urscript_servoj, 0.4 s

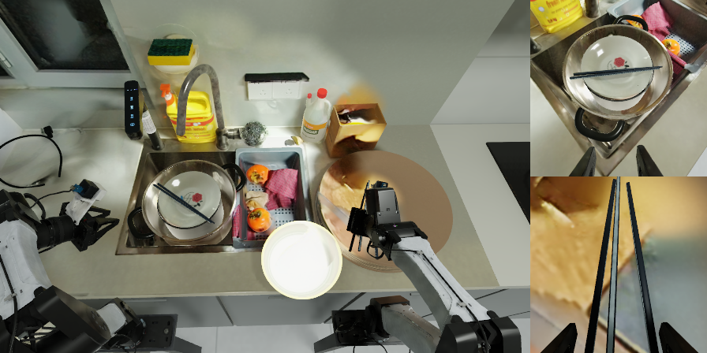R joints 5 61 33 -31 11 18, 263 -320 275, 52 -15 -84, -28 -96 0, 69. L joints 42 70 59 -73 48 81, 232 350 385, 54 -50 -67, -67 -74 1, 35. Camera -89 -13 1059, 54 -2 -84, -2 -100 1
servoj([0.0831, 1.0667, 0.5714, -0.5329, 0.1988, 0.3132]) # right
rq_move(69) # right
servoj([0.7328, 1.2158, 1.0266, -1.2785, 0.8312, 1.4174]) # left
rq_move(159) # left

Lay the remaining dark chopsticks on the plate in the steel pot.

servoj([0.0829, 1.0662, 0.5528, -0.5155, 0.2159, 0.3239]) # right
rq_move(231) # right
